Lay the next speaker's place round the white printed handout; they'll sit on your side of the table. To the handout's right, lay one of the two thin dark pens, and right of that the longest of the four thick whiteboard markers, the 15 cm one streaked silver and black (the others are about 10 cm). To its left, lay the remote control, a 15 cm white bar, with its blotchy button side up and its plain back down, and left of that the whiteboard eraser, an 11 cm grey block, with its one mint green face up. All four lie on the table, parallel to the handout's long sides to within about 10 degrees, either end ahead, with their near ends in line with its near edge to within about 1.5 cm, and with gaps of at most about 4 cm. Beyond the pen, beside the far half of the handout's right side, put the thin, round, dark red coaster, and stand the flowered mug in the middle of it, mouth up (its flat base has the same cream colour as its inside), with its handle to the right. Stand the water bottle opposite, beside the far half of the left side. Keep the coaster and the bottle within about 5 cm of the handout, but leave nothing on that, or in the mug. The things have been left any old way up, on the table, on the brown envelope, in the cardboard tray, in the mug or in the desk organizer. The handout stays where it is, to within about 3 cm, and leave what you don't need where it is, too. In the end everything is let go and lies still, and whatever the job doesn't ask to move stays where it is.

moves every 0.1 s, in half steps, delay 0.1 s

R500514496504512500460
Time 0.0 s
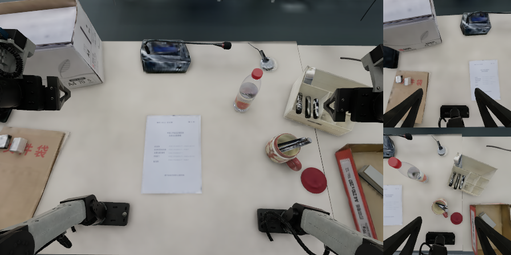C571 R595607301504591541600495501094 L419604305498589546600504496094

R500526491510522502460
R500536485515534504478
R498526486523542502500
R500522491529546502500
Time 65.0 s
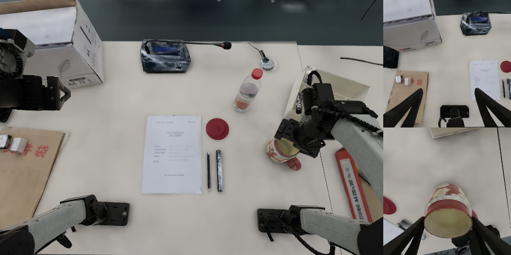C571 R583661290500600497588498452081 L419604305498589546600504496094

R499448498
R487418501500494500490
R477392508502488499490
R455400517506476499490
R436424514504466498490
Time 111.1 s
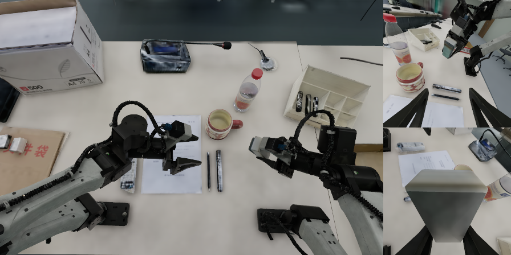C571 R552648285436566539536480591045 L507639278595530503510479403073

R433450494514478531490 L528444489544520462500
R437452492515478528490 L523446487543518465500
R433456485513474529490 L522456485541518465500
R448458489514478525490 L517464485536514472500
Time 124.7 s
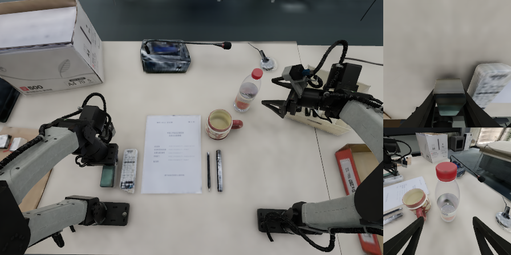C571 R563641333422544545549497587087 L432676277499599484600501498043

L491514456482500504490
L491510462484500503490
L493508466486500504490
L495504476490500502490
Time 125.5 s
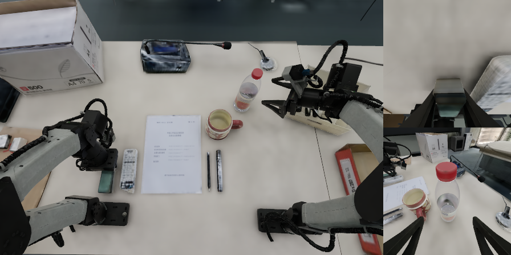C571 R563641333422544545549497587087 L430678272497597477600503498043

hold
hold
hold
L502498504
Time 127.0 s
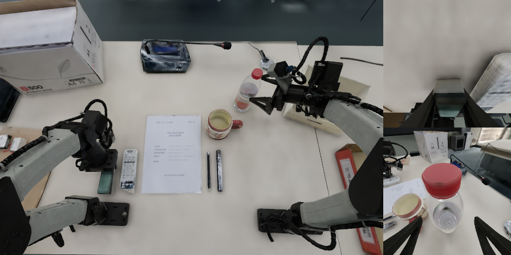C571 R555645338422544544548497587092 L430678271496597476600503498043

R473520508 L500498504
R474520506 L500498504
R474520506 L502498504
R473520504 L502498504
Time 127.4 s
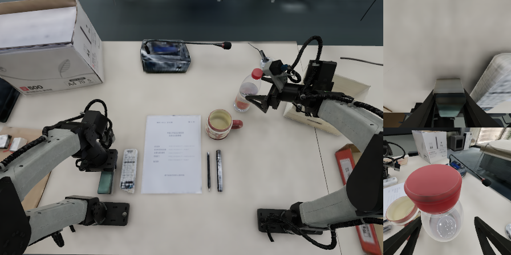C571 R553646340423544545549497587092 L430678271496597476600503498043

R475518503 L502498504
R480516500
R486514498
R488514497
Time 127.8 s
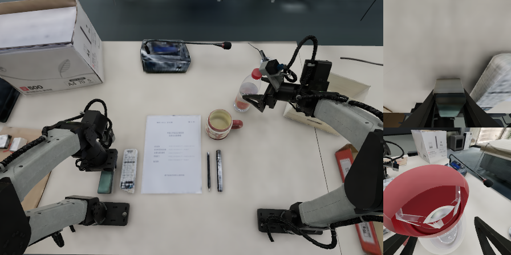C571 R551647341423544545549497587092 L430678271497597476600503498043

R487514495
R487514495
R489510496
R495506498
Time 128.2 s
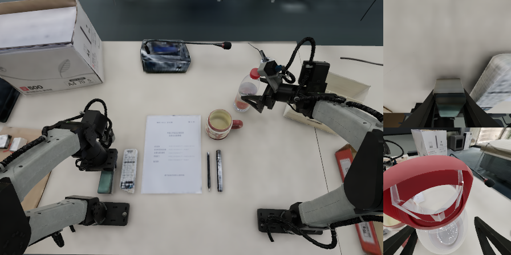C571 R550648341423544545549497587092 L430678271497597476600503498043

R497504499
R499504498
hold
hold
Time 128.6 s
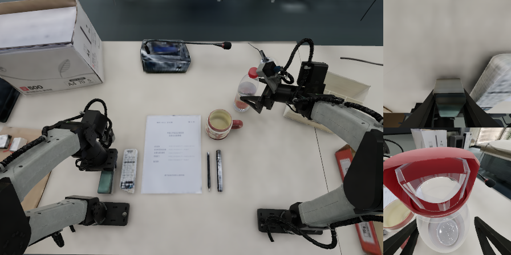C571 R549648341423544546549496587092 L430678271497597476600503498043

hold
hold
R500500500498500501460 L500500500500498500514
R500500500501500502460 L498500501500498500514
R500500500500500500460 L500500500500500500513
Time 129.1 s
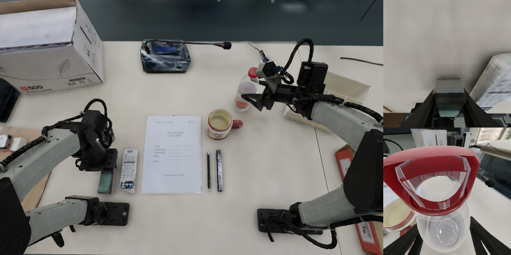C571 R549649341423544546549497587067 L430678271497597476600503498049

R500500500500500500460
R500500500500500500460
R499500498500500500460
R499472498 L498482496
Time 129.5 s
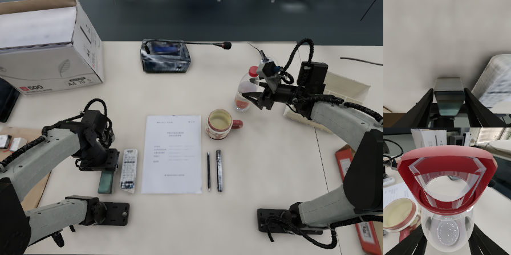C571 R549649341423544546549497587061 L430678271497597477600503498055

R499442498 L498464492
R499400498 L499432487
R499360498 L498410481
R484334503506498499490 L487402486498496501500
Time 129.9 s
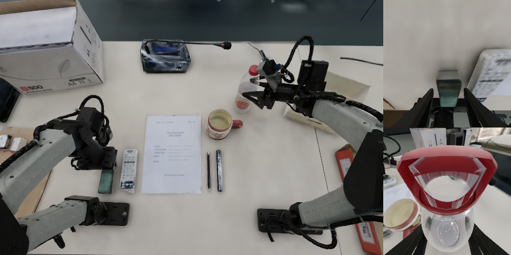C571 R549646341423547544550501587061 L430671272497598480600503498055

R482360499511498499490 L487436482495496503500
R471378496506496499490 L480442485495494503500
R454418497499498498490 L470456501499492503500
R435428508500498496490 L457456527511486504500
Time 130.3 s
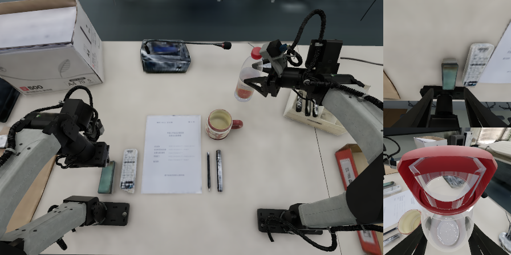C571 R546630343423547544549498587061 L429659273498598482600503502055

R420446513504498494490 L450466543518486505500
R420466517502500495490 L447474547519488507500
R424484522502504495490 L446478554521488508500
R427488527504506494490 L444480564526488508500
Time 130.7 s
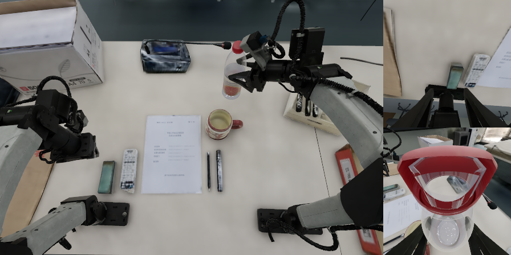C571 R532627343423550540545498589061 L422653279498600490599503514055

R425480528509506496490 L443482573528488509500
R422464532515506500490 L442484580530486508500
R419458531518506501490 L442484584530486508500
R419458529519508502490 L442486584528486509500
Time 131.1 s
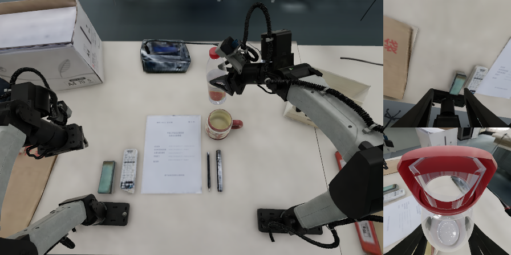C571 R519632342426556536544500590061 L415649286496600501597503524055

R418458527520508504490 L457492569523492507500
R417458525520508506490 L473498552516498506500
R416454524520508506490 L484502536511502504500
R415450522521508508490 L488504532508502503500
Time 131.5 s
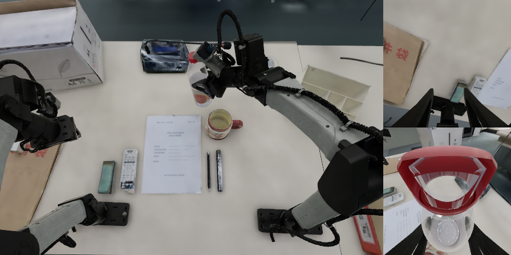C571 R505635341427558536544499590060 L410647292494599509595503530055

R415448517520508510490 L488504530508502503500
R415448515521508512490 L488504530508502503500
R416448513521510512490 L488502527508502503500
R413448512520510515490 L491500519506502504500
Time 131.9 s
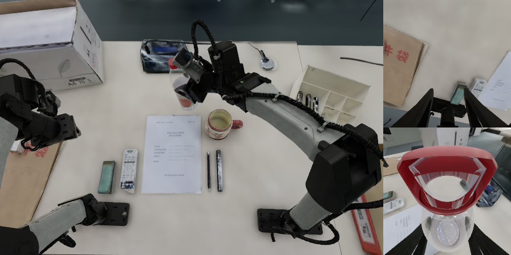C571 R491638338428559537544497590060 L410648294494599510595503530055

R413444507521510517490 L494498511
R413442507522510519490 L497500503
R416440504522510519490
R415438502521510521490
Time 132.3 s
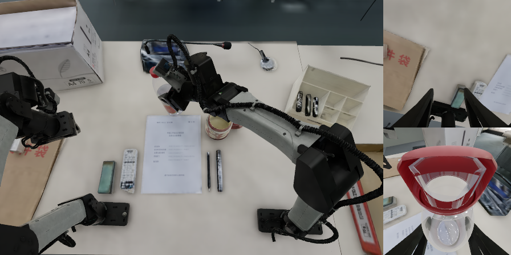C571 R478641333428558538544496590060 L409648296493599513596503529055

R415436498519510522490
R414436496520510524490
R414436491520510524490
R415436489518510525490
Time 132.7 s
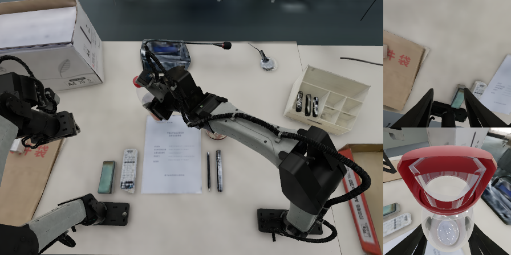C571 R466643326427556539545496589060 L409648296492599513596504529055

R416434486517510527490
R418432485517512527490
R419430482518512529490
R423430481516512530490
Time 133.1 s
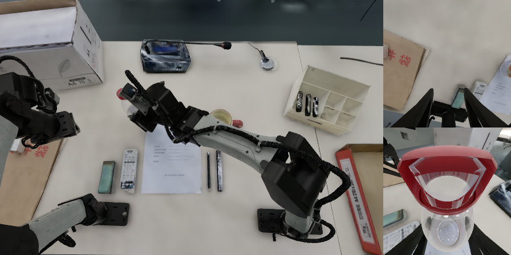C571 R455645318426554540545496589060 L408648296492599513596504529055

R441426497515510528490
R452436505514510526490
R459440512514512526490
R461448511514512526490
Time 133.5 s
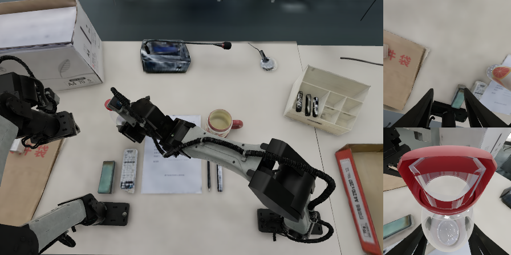C571 R447647312425551541546497589060 L408648296492599513596504529055

R461448507514508525490
R469452510513506523490
R480456518512506521490
R486460522512508521490
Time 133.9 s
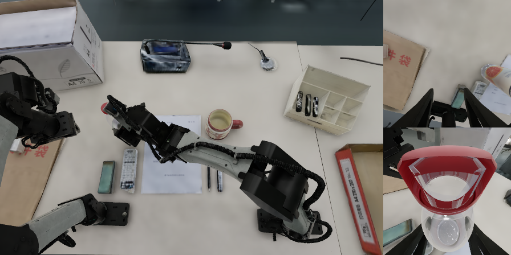C571 R444649310424549542547497588060 L408648296492599513596504529055

R488466521511506519490
R490472520510506517490
R491478518509506515490
R492482517509506514490
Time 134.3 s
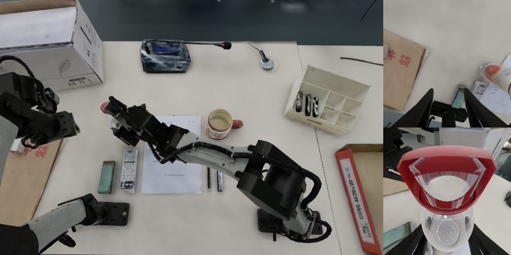C571 R443649311422546544548497588060 L408648296492599513596504529055

R494482516508506512490
R494482516507506510490
R496482515506506508490
R495482513506504508490
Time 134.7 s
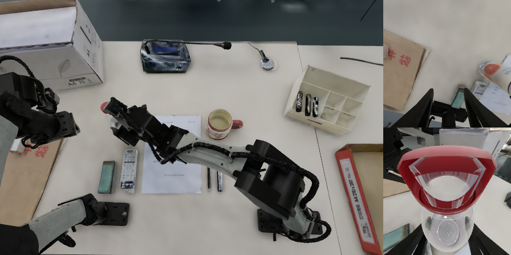C571 R442649311422544544548497588060 L408648296492599513596504529055

R496482515506504508490
R495482513506504508490
R497482512505504506490
R499482512505504506490
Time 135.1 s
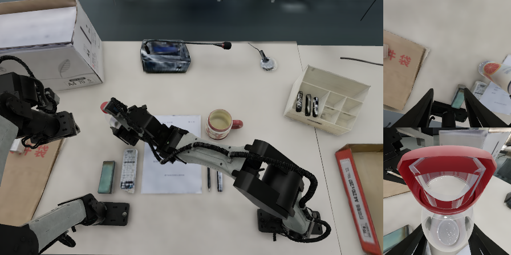C571 R442649311422543545549497587060 L408648296492599513596504529055

R500482509504502505490
R499482507
R498486505
R499488503
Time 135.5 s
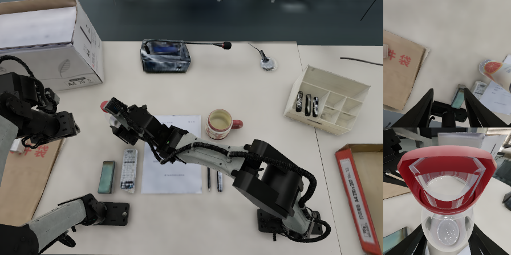C571 R442648312422541546550497587060 L408648296492599513596504529055

R499488503
R498490501
R498490501
R498492501
R498492501
R498492501
R497492499
R498492501
R498492501
R498492501
R497492499
R497492499
R498498501
R498506501
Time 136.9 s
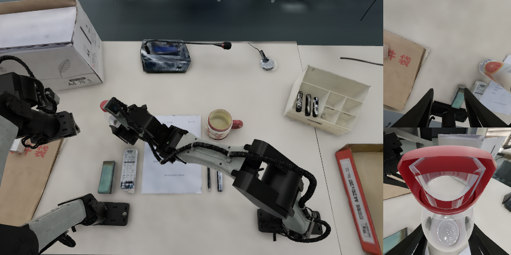C571 R442647312421540547550497587060 L408648296492599513596504529055

R500512500499500503490
R500512500
R500514500
R501520497
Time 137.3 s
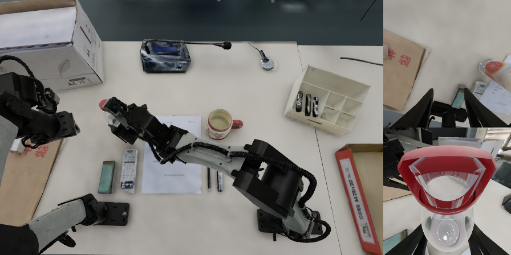C571 R441646313421539547550497587060 L408648296492599513596504529055

R501522497
R503522497
R503524497
R503524497
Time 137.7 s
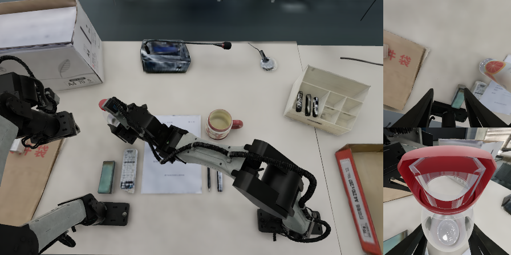C571 R441646313420538547550497587060 L408648296492599513596504529055

R503524497
R503522497
R505518496
R503512497
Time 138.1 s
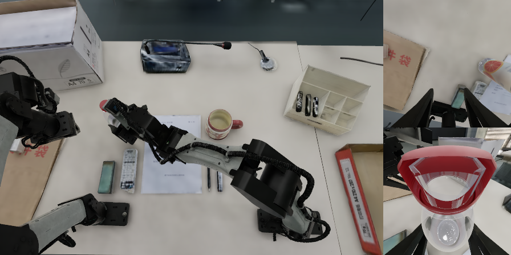C571 R441648313421538547550497587060 L408648296492599513596504529055

R502506499
hold
hold
hold
R500498500500500500534
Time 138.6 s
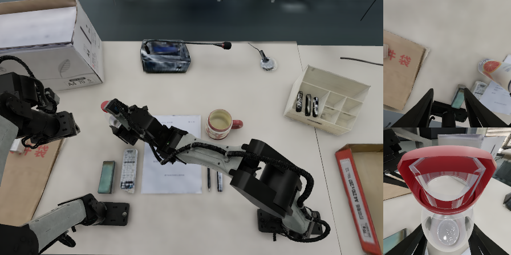C571 R442649312421539547550497587060 L408648296492599513596504529055

R499496498500500500534
R510486493500500500528
R521478488
R537464480
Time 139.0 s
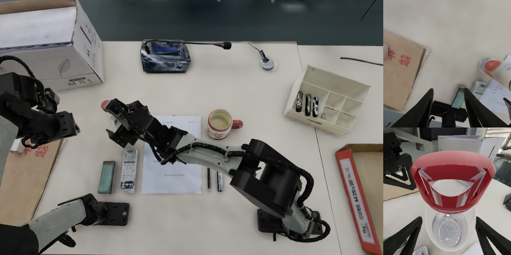C571 R442649312421539547550497587093 L408648296492599513596504529055

R549438473
R557410467
R559400466503500507500
R544426475
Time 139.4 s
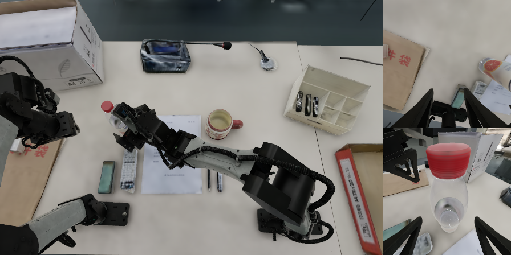C571 R449646308421541547550497587093 L408648296492599513596504529055

R542448476
R542466476
R547468474
R537458480
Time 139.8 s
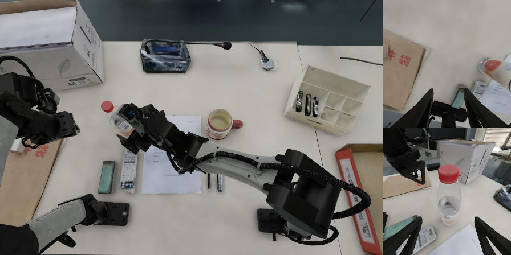C571 R454641305421539547550498587093 L408648296492599513596504529055

R532454483
R529462482
R529472482
R529474482
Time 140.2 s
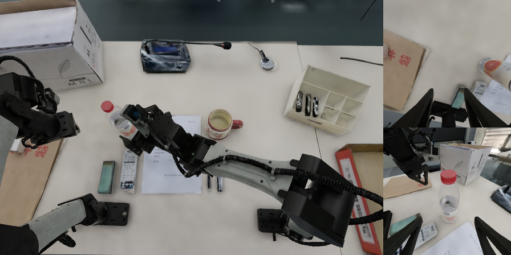C571 R457638304420538547550498587093 L408648296492599513596504529055

R530474484
R530474484
R530474484
R525476486
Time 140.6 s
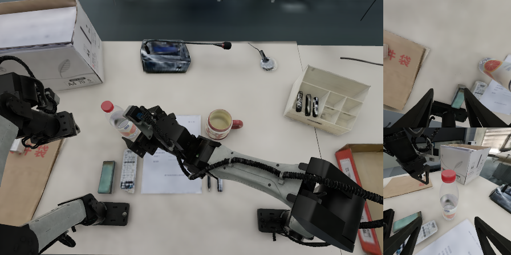C571 R459636302420538547550498587093 L408648296492599513596504529055

R521480488
R517482490
R515486491
R515484491
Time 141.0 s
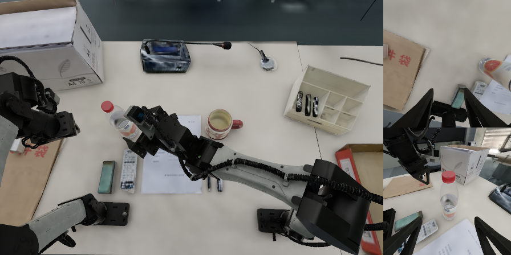C571 R460635302420537547550498587093 L408648296492599513596504529055

R515484491
R514484491
R509492496
R504502498
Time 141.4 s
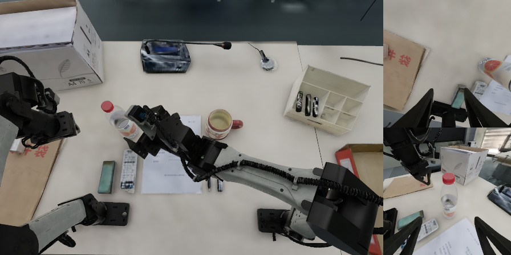C571 R462633301420538547550498587093 L408648296492599513596504529055

R502510499
R500508500
R500506500
hold
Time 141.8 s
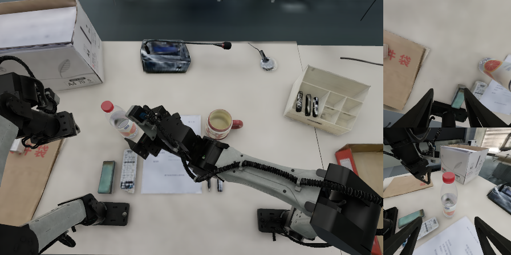C571 R462633301421539547550498587093 L408648296492599513596504529055

hold
hold
hold
hold
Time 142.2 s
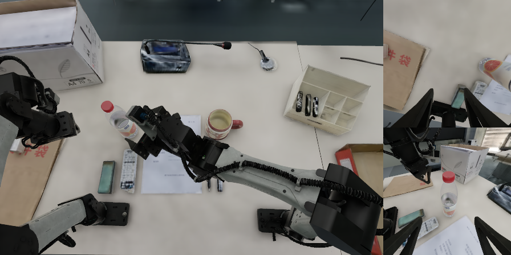C571 R463633301421539547550498587093 L408648296492599513596504529055

hold
hold
hold
hold
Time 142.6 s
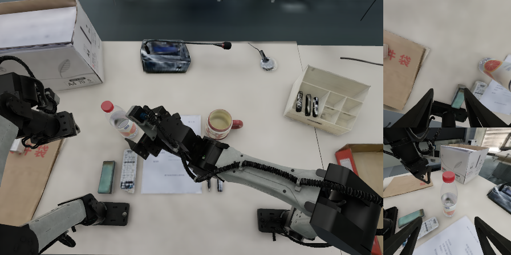C571 R463633301421539547550498587093 L408648296492599513596504529055

hold
hold
hold
hold
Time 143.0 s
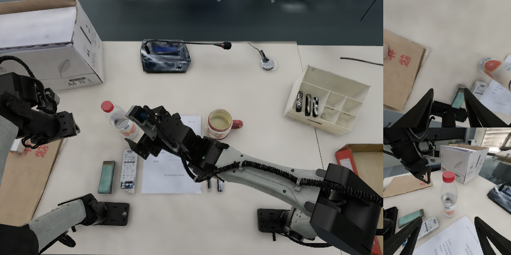C571 R463633301421539547550498587093 L408648296492599513596504529055

hold
hold
hold
hold
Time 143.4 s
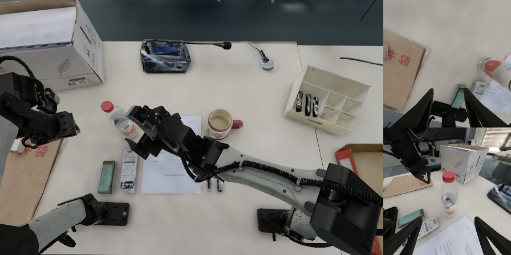C571 R463633301421539547550498587093 L408648296492599513596504529055

done
